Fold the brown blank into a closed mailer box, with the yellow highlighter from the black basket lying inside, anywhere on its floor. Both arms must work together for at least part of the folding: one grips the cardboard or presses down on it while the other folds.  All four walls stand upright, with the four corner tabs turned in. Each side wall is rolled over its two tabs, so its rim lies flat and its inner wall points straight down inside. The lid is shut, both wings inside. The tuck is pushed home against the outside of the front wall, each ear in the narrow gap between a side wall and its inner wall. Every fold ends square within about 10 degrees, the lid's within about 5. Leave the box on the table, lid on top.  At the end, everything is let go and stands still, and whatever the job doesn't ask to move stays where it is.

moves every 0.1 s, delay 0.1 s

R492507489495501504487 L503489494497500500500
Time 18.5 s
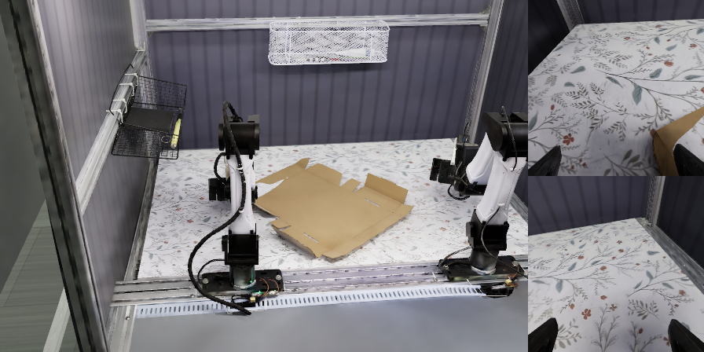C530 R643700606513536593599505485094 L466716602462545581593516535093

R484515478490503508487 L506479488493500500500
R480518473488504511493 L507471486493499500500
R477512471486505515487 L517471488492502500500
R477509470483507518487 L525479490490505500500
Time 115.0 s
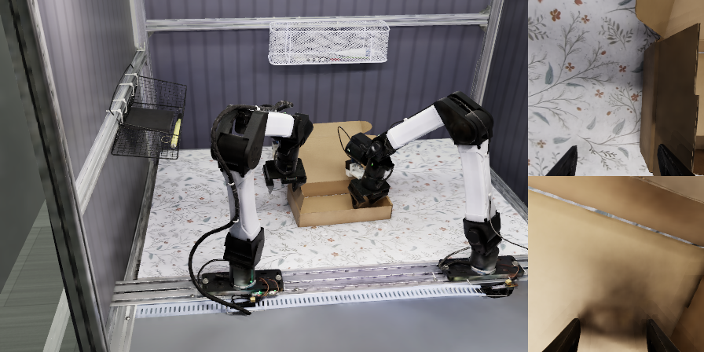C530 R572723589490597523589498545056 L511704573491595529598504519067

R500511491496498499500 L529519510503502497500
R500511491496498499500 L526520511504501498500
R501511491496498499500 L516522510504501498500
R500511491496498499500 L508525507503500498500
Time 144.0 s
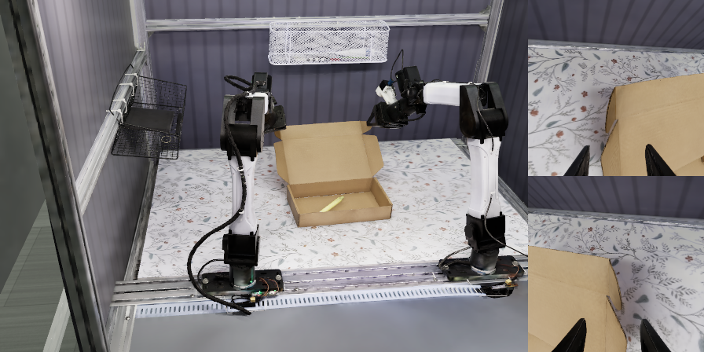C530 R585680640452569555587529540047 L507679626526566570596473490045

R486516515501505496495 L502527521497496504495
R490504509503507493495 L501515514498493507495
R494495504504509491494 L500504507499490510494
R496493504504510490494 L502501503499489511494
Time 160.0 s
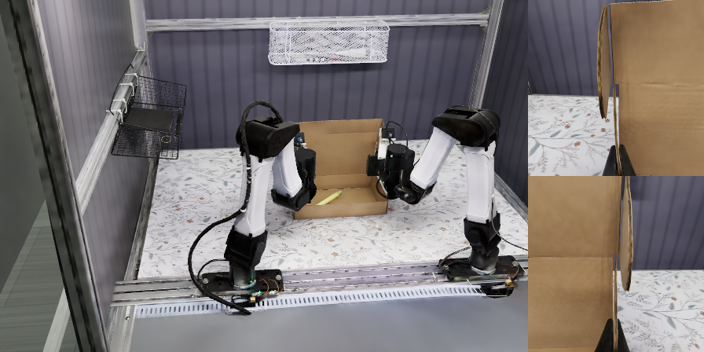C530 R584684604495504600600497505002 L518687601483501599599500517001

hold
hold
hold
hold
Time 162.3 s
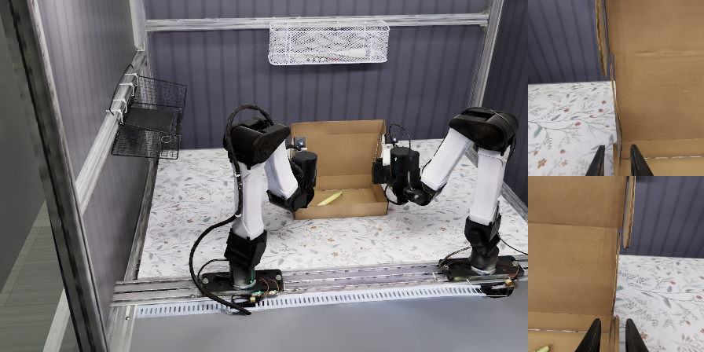C530 R585688597490514598599494511022 L519690593490513599599504509021

R499495491498496501500 L500496491498503499500
R499496491498496501500 L501496491499503498500
R499496493498497501500 L501497493499503499500
R499497496 L500500495
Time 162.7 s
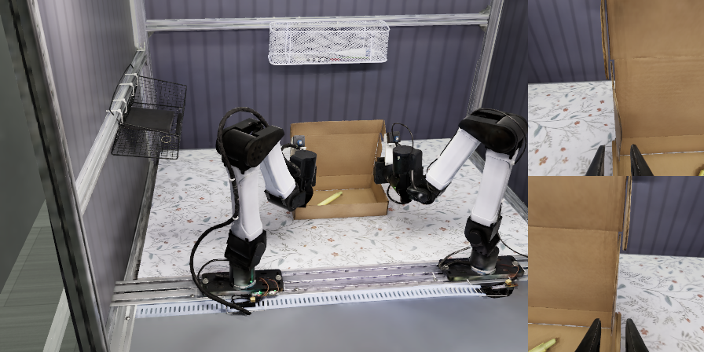C530 R586686595488516598599496513022 L519688591493513599600503507021

R498498498 L500500497
R498498498 L500499497
R498497498 L500498498
R498496499 L500498498
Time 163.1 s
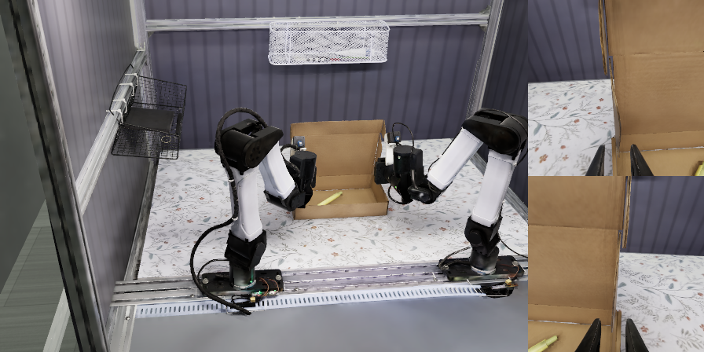C530 R586687594487517598599496514022 L519689591494514599600504506021

R499496499 L500498498
R499497500
hold
hold
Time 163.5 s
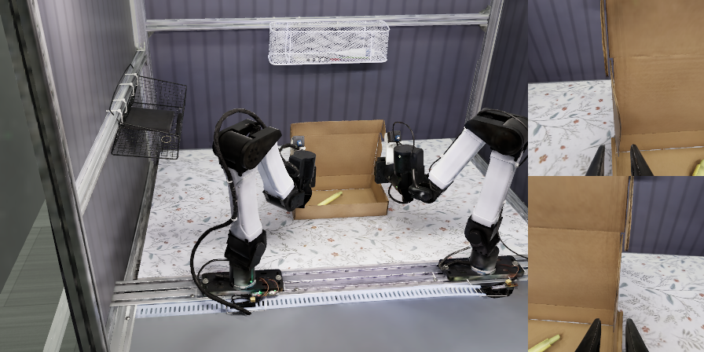C530 R585686594486517598599496515022 L519688590494514599600503505021

hold
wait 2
R500503500498493498495 L500505499496507501495
R501509499494485496495 L500510498493515502495
R508508499491478495491 L494507498490522502491
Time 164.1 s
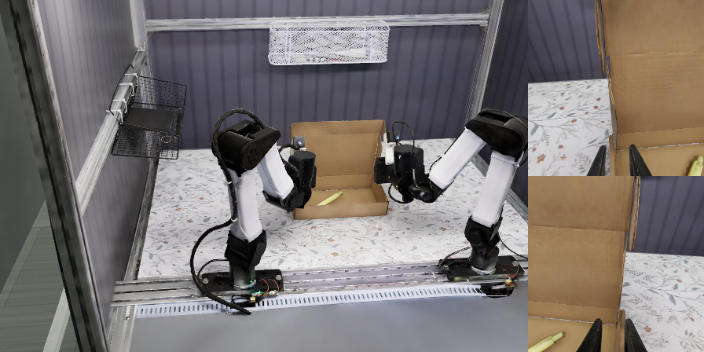C530 R585686594482518597598497519019 L520689590498516599600503501018

R515508500489475494494 L488504500489525503494
R515507499488471493493 L488500500488529503494
R511510497487467493500 L491502498487533504500
R506513499486467492492 L495505501487532505491
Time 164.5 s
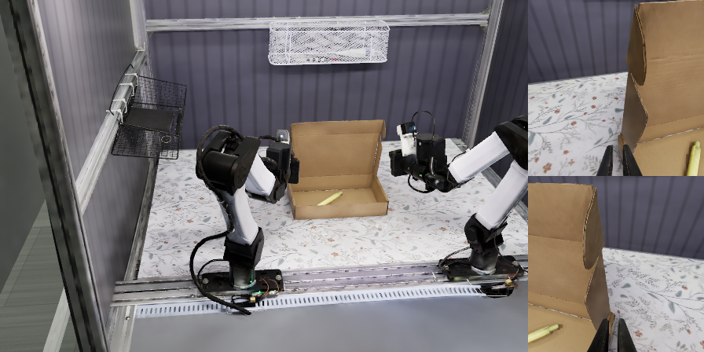C530 R594683597466524591594498535008 L511687590515523596599502484007

R502509502488468493495 L498500505489532504494
R492500511490469494500 L507494515491531504500
R486497519492470494500 L511493524492530504500
R480500525491471494500 L516494531492529504500
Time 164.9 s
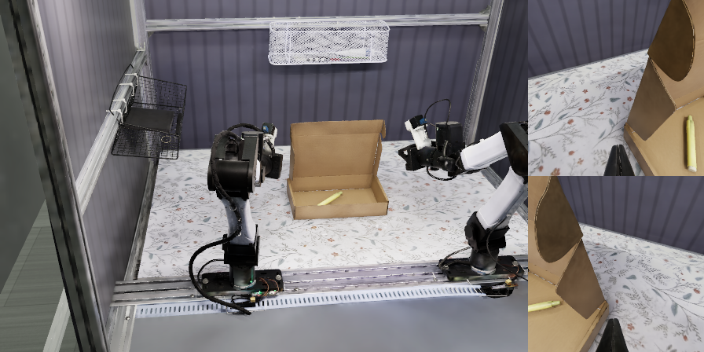C530 R598683602448535577583499556000 L506687594536535587592501462000

R480502527491472493500 L515494533492528504500
R482500529492473494500 L511491535494526504500
R485498530493475494500 L509489536495525504500
R490502518494481496500 L507493522497519503500
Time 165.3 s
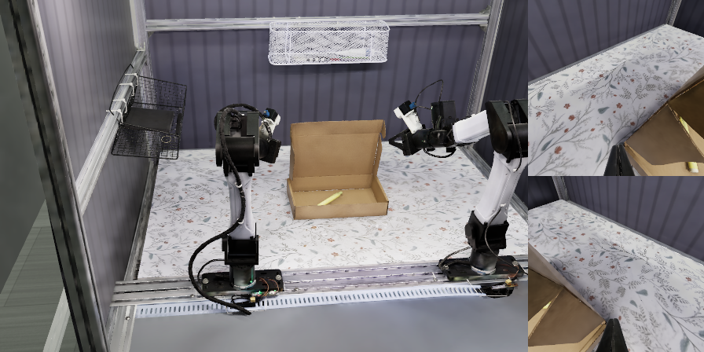C530 R593679615433543560567500574000 L509685607554543572580500440000

R486503513495482497500 L512494518498518502500
R482502512496481498500 L516495516499519502500
R472501510497480498500 L526494516500520501500
R464503501499479499500 L535495509502520501500
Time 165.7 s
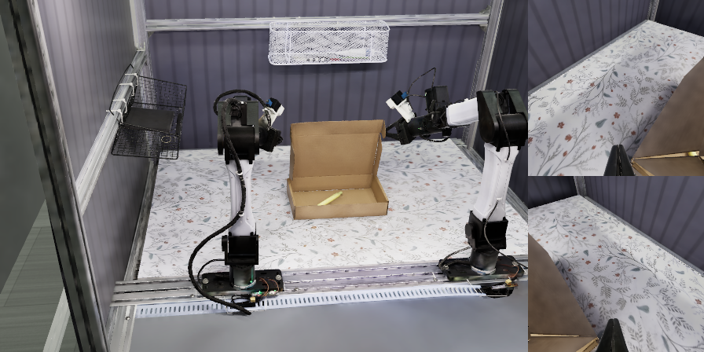C530 R589677621426546549555500583000 L512682614563546563571500430000

R469508484498483500500 L533500492501517500500
R475511475498486500500 L527502483501513500500
R488513472498492500500 L513505478501507499500
R497516468498495500500 L506507474501504499500
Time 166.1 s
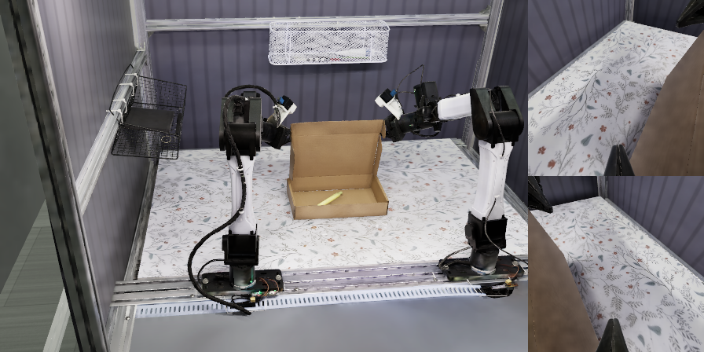C530 R580677621420546538542498591000 L522682614571546552559501419000

R500512466499496501500 L504504471503503499500
R499505469502497501500 L505496475506503499500
R498505471504497502500 L506497476507503499500
R498509471504497501500 L506501476507502499500
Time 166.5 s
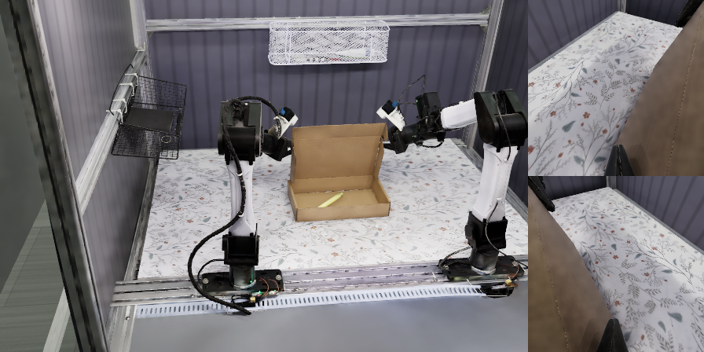C530 R580682611420548535540501592000 L522687604572548550558498418000

R500518470502498500500 L504510475505501500500
R502523470501499499500 L503517474504500501500
R504530471499501496500 L500522476501498504500
R505533474497503493500 L499526478499497506500
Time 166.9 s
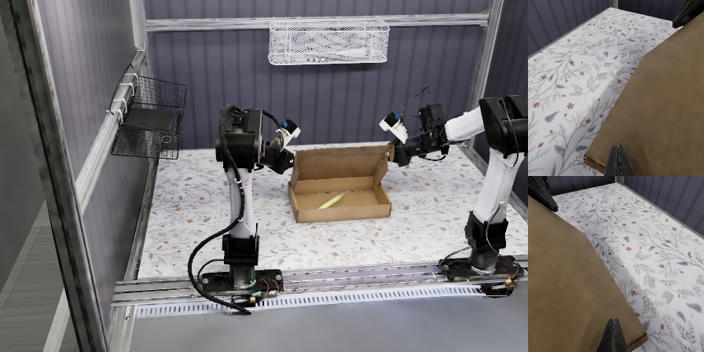C530 R581688600419549534539501592000 L524693593572548549557499418000

R504524483498503494500 L498517488499497506500
R504524487497505491500 L497517491498495508500
R505525488497507489500 L496519492497493511500
R504528486495507487500 L498524489495492512500
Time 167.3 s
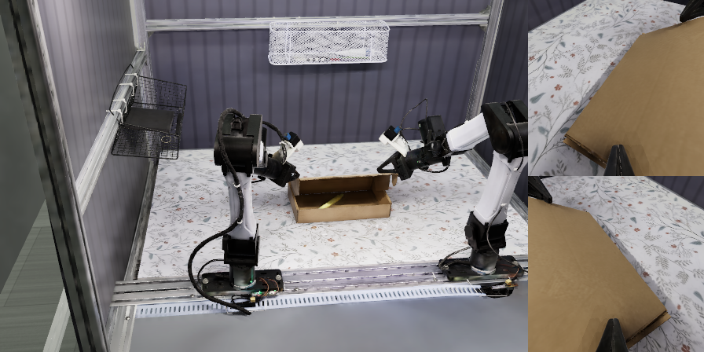C530 R582695593424555534542501591000 L524700587568554549559500419000

R504529486494507487500 L498525489494492511500
R505524491495507490500 L497520493495493508500
R506524492495506492500 L495517497495494507500
R506522494495505493500 L494514499496495505500
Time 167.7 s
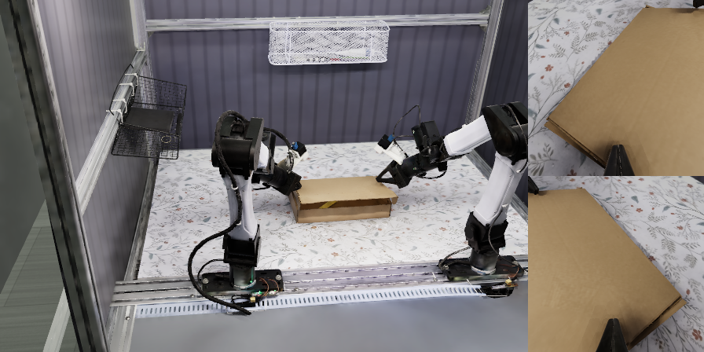C530 R581701590432564536546499589000 L525707583560563549563502422000

R505519495496504494500 L495513499497495505500
R503516496496503496500 L496513499497496504500
R503518494496502496500 L497513498497497503500
R503518494495501496500 L498512498497498503500
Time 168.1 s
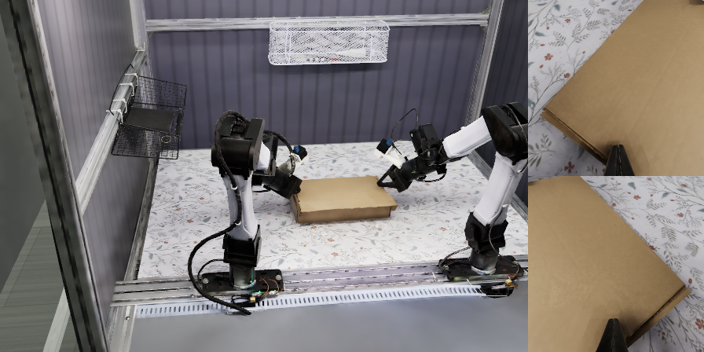C530 R582704589435567537549498587000 L524709582556566550565502424000

R502519493495501496500 L499513498497498503500
R501520493495501496500 L499514498497499503500
R502520493495501496500 L499513499497499502500
R502518494495500497500 L498510500498499501500
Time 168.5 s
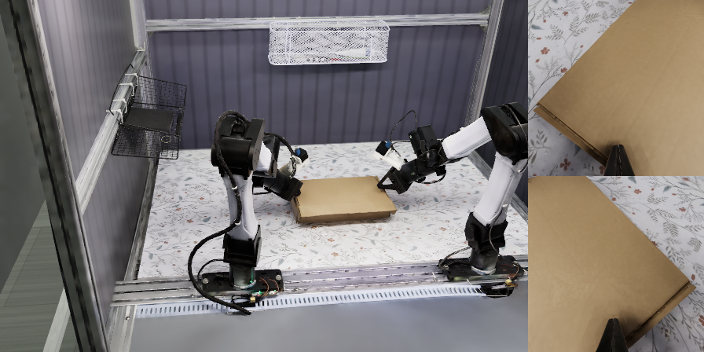C530 R582705589437568537550498587000 L524711581554568549565502424000

R502515496496500498500 L499507501
R502513496497500498500 L499506501
R502512496497500498500 L499505502
R502512496497500498500 L499505502
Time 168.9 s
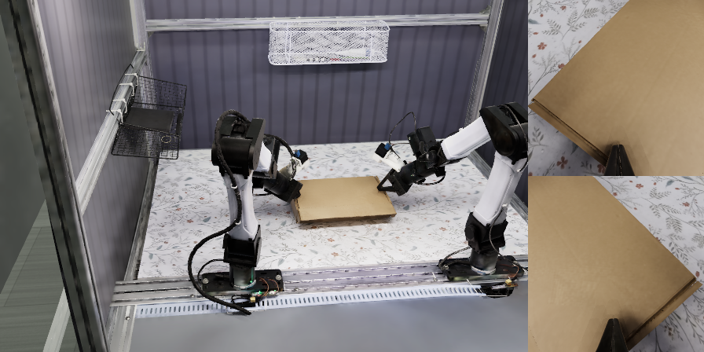C530 R582707588438570536550499587000 L524713581554569548566502425000

R501510497497500499500 L499505502
R501507498 L499505500
R501503499 L498504499
R501503498 L498505498
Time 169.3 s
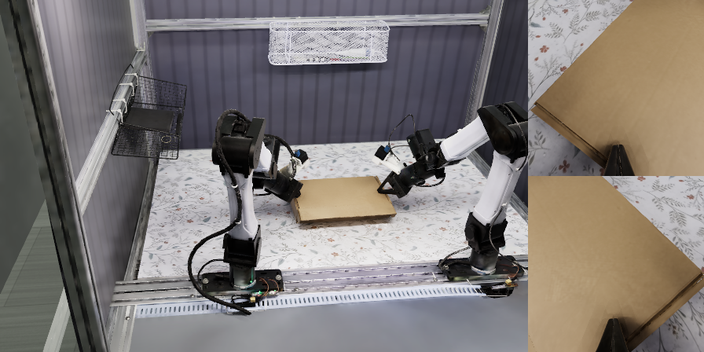C530 R582709587439571535550500587000 L524713582554568550566503425000

R501503498 L498504498
R501503498 L498504498
R501503498 L498504498
R501503498 L498504498
R501503498 L498504498
R501503498 L499504498
R501503498 L499504498
R501503498 L499504498
R500503498 L498504498
R500502498 L498504498
R500502498 L499504498
R501502498 L499504498
R501502497 L499502497
R501502497 L499501496
R501496497 L499496496
R501490498 L499490496
R506489500496505498500 L495489496496496502500
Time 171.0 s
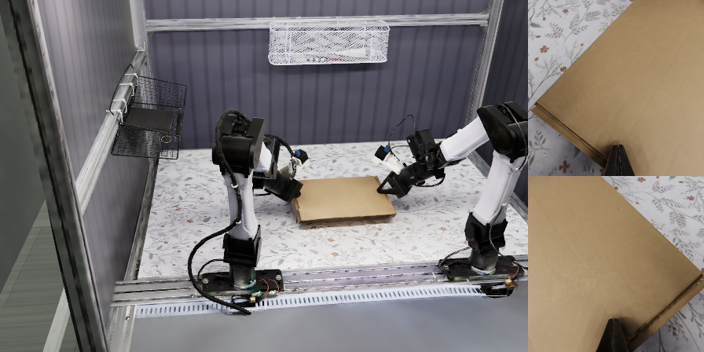C530 R582709588438570535550500587000 L524713582554568549566502425000

R511487503495510496500 L491488497494493503500
R507483492495516493500 L502487504491490506514
R502478483496520491500 L513486511489489510513
R495474477497523491500 L522486517487488512522
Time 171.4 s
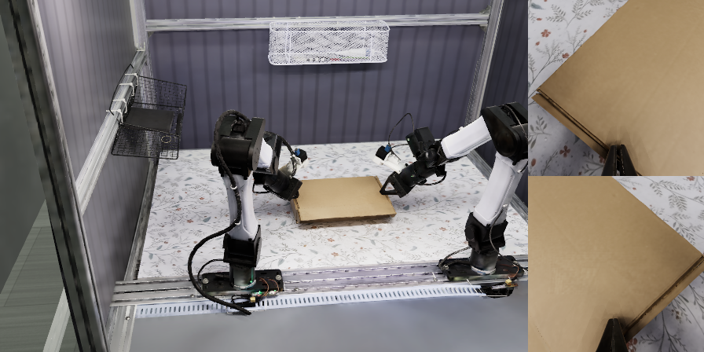C530 R583709584445577533556505583000 L523713581547576546570499429008

R492471481499525493500 L524484522487487512513
R492474489499528495500 L523484523488485512519
R490475496499530496500 L523482523488485512513
R489474502501529498500 L525480526493487509518
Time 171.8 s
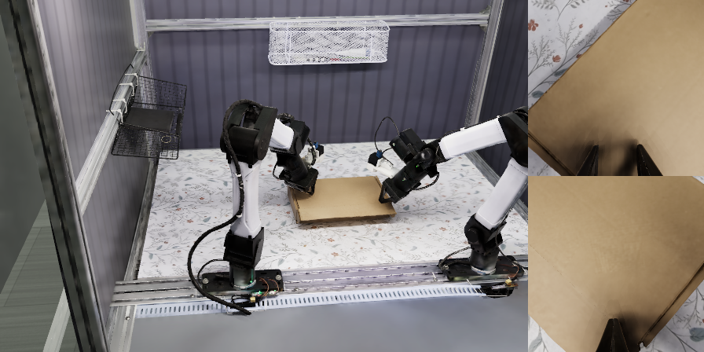C530 R580708572461586533569503572000 L532712586530589535577500436034

R488476504502528499500 L527478529497490505512
R490480505502525500500 L524479525500492502506
R487481502502525500500 L515492515500495500500
R484479499501526500500 L508504506501497499500
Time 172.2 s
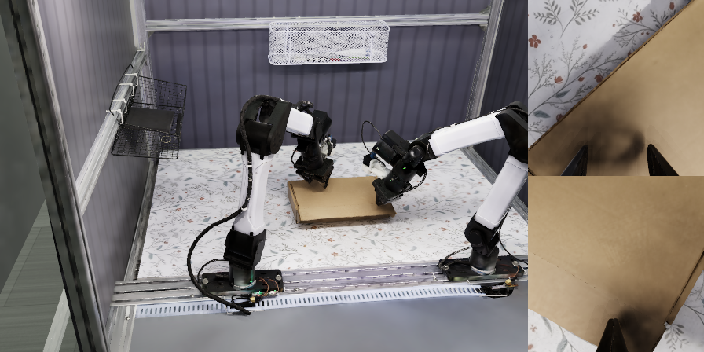C530 R578708568476591534583501556000 L539711594518593531582503443049

R477477499502524501500 L503508501500498499500
R476477501503521502500 L503506500
R480478503504518503500 L504504501501500498500
R483482504505514504500 L503507499500500499500
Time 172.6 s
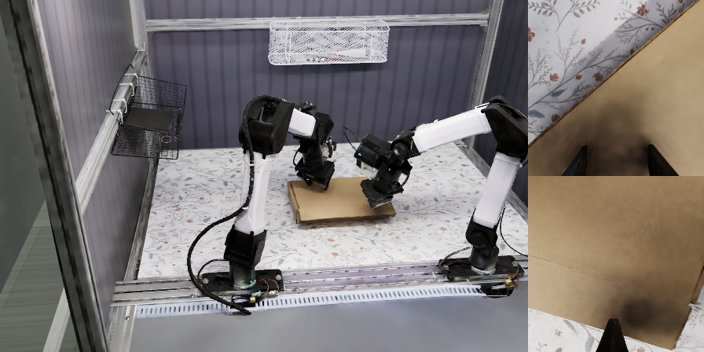C530 R572707564487593533591498541000 L539714593517594529583503444049

R485484504505511505500 L502509498
R486485505506508505500 L502510497499500500500
R487486506506506505500 L502510497
R488486507507504506500 L502510497
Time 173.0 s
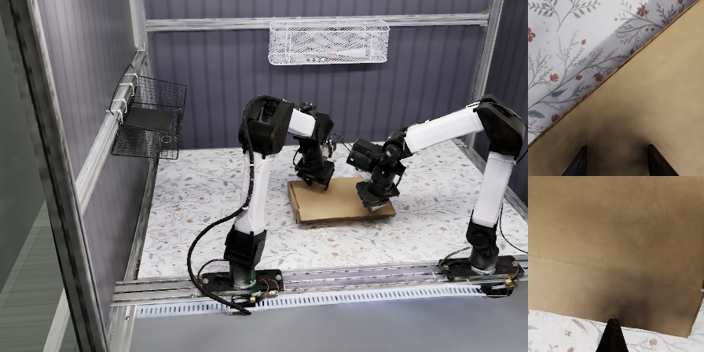C530 R571708561492594533594496533000 L539714594517594530583503444049

R489486507507502506500 L502510497
R490488506507501505500 L502510497
R491489506507501505500 L502510497
R492489507507501505500 L502510497
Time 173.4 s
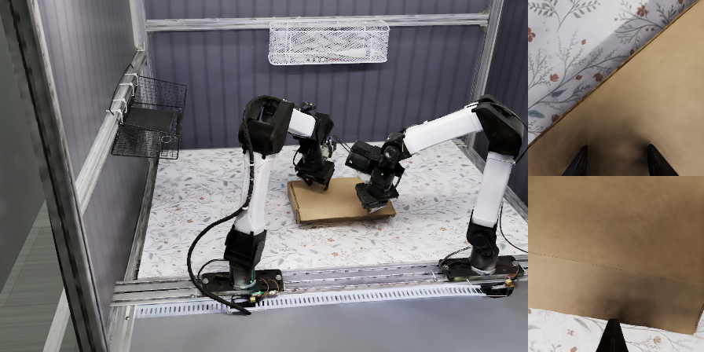C530 R571709560492594533595497532000 L539714594517594530583503444049

R492488508507501505500 L502510497
R490486510507501505500 L502510497
R490485510508501505500 L502510497
R490485510508501505500 L502510497
R490485510507501506500 L502510497
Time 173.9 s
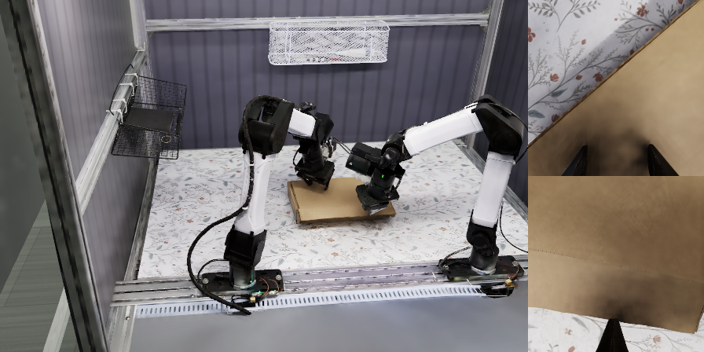C530 R571709560493594533595496532000 L539714594517594530583503444049

R490486509506501505500 L502510497
R492488507505501505500 L502510497
R494489505504501504500 L502510497
R494490503502500504500 L502510497
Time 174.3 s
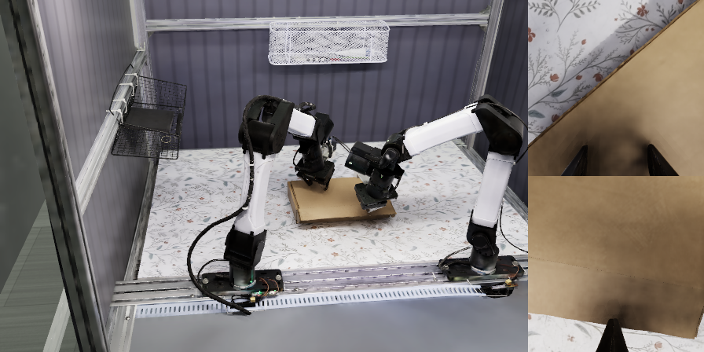C530 R570708561492593537595496531000 L539714594517594530583503444049

R496493502 L502510497
R497496501 L502510497
L502509497
L502510497
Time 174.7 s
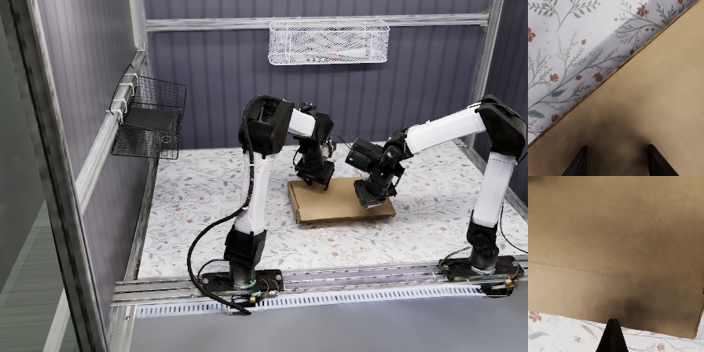C530 R569706562489591539595498531000 L539714594517594530583503444049

L502510497
R495507500501500501500 L502510497
R491513501502501502500 L502510497
R492514501 L502510497
R496520499503501500500 L502510497
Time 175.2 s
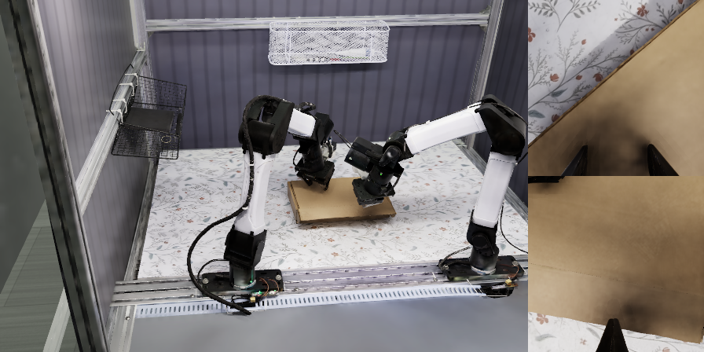C530 R566705562486590540595501531000 L539714594517594530583503444049

R502525498503501498500 L502510497
R506528498504501497500 L502510497
R506526499504501497500 L502510497
R506523500504501498500 L502510497
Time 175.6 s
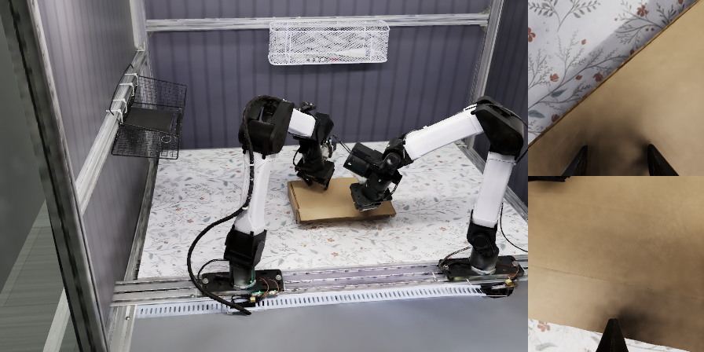C530 R565709562484589543595502531000 L539714594517594530583503444049

R505519500503501498500 L502510497
R506519500502501497500 L502510497
R507519499501501496500 L502510497
R509522498501500495500 L502510497
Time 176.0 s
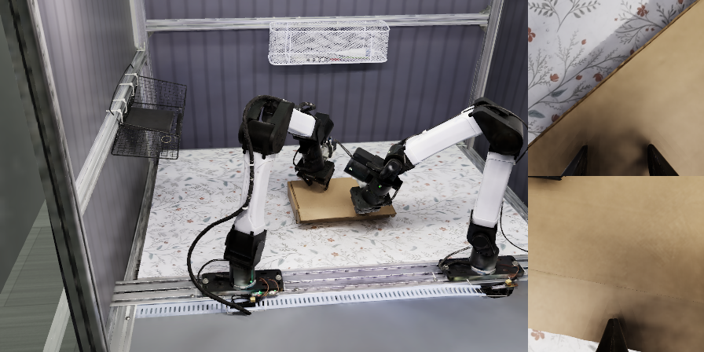C530 R565711563483587547595503531000 L539714594517594530583503444049

R510521497500500495500 L502510497
R510519497500500495500 L502510497
R510518496499500494500 L502510497
R510517496499500494500 L502510497
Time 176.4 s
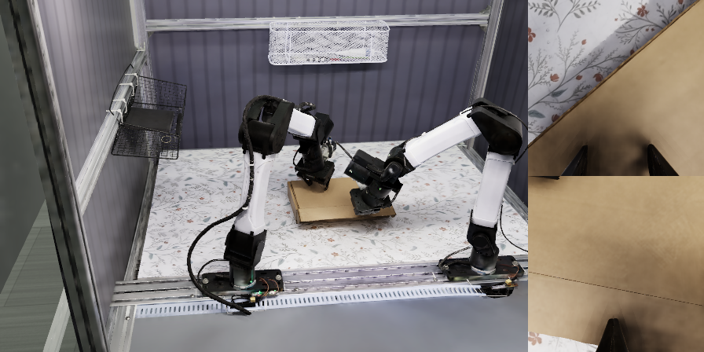C530 R565712563482586548595503530000 L539714594517594530583503445049

R510517496499500494500 L502510497
R510517496499500494500 L502510497
R509515496499500494500 L502510497
R507510497499500496500 L502510497
